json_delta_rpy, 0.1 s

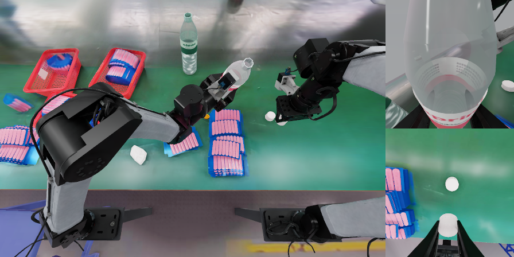R 301 -290 88, 1 0 -100, 11 -99 1, 31. L 414 -121 130, 70 -71 0, -67 -66 -34, 57. Camera 58 -6 553, 41 1 -91, 0 -100 -1

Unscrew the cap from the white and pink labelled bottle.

{"right": {"position": {"x": 0.6, "y": -0.4, "z": -9.8}, "rotation": {"roll": 0.0, "pitch": 0.2, "yaw": -0.5}, "grip": 0.28}, "left": {"grip": 0.55}}
